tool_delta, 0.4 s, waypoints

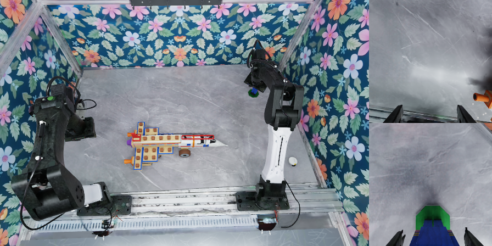R 378 811 712, 31 87 38, 77 1 -64, 64. L -366 705 362, -4 99 13, 98 1 20, 54. Camera 877, 1 86 51, 100 -1 0

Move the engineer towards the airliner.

R501500498500500500436 L500500500500500500499
